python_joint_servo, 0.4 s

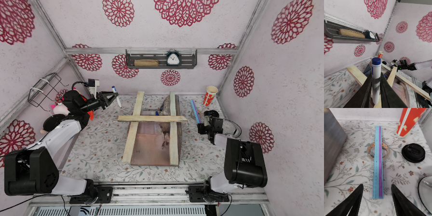R joints -13 92 36 9 -12 -9, 391 -351 65, 74 5 -67, 6 -100 -1, 61. L joints 4 88 61 31 60 -21, 417 183 344, 54 -84 2, -80 -51 31, 14. Camera -59 -61 796, 64 -1 -77, -1 -100 0
right.servo_j([-0.221, 1.600, 0.636, 0.160, -0.211, -0.165])
right.gripper.move(0.061)
left.servo_j([0.065, 1.535, 1.056, 0.537, 1.054, -0.366])
left.gripper.move(0.014)

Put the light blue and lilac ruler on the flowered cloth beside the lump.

right.servo_j([-0.194, 1.783, 0.719, 0.269, -0.190, -0.151])
right.gripper.move(0.063)
left.gripper.move(0.000)
